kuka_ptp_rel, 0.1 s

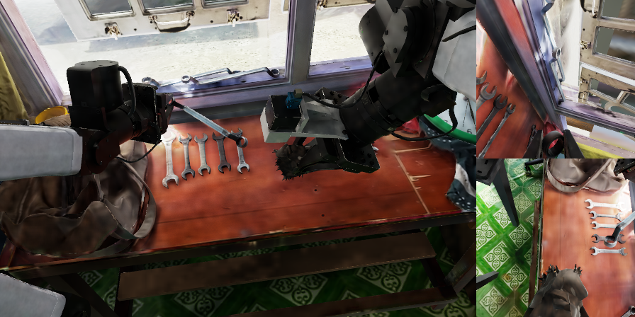R joints 15 82 75 -71 -36 -93, 243 -62 211, 2 62 -78, 93 28 24, 23. L joints -2 81 36 22 9 -90, 417 192 156, 90 -19 -39, 39 -2 92, 20. Camera -63 -49 558, 65 15 -75, 16 -99 -6

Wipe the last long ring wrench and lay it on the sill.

R: PTP_REL {A1 0.83, A2 2.06, A3 0.56, A4 1.17, A5 2.05, A6 0.10}
R: GRIP(0.0)
L: PTP_REL {A1 0.74, A2 0.87, A3 2.51, A4 -3.53, A5 -1.66, A6 -0.42}
L: GRIP(0.0)
